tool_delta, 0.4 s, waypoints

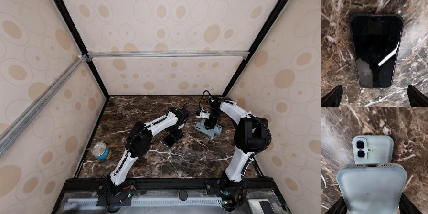R 360 721 436, 0 100 0, 52 0 86, 74. L 86 736 356, -1 100 -2, 66 -1 -75, 93. Camera 798, 0 77 64, 100 -1 0

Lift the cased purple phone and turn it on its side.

R500500500500500500459 L508500513500504500501
